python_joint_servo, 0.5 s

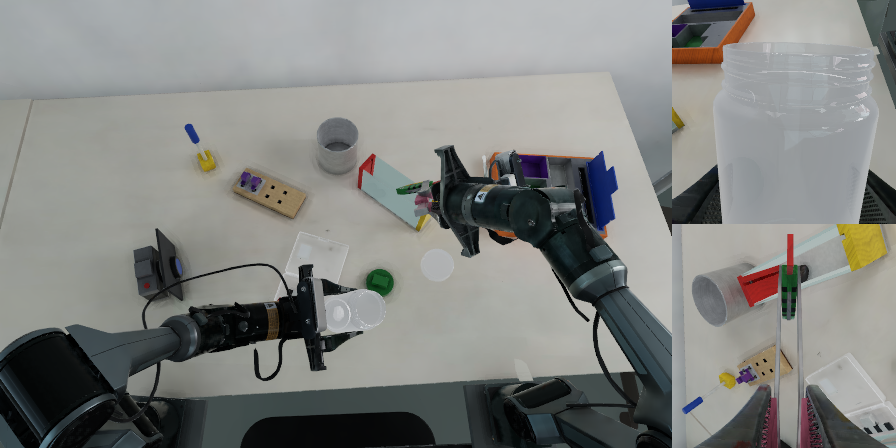R joints 16 75 -56 21 43 72, 310 -163 231, 49 38 -79, -76 -26 -59, 19. L joints -41 97 -24 45 -47 -10, 160 -32 125, 14 -90 -42, -98 -8 -18, 63. Camera 10 -5 860, 39 -1 -92, -5 -100 -1
right.servo_j([0.283, 1.311, -0.980, 0.360, 0.742, 1.258])
right.gripper.move(0.019)
left.servo_j([-0.708, 1.700, -0.425, 0.778, -0.828, -0.166])
left.gripper.move(0.063)

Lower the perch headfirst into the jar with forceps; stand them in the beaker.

right.servo_j([0.412, 1.238, -0.991, 0.133, 0.760, 1.121])
right.gripper.move(0.014)
left.servo_j([-0.644, 1.789, -0.560, 0.865, -0.798, -0.288])
left.gripper.move(0.023)
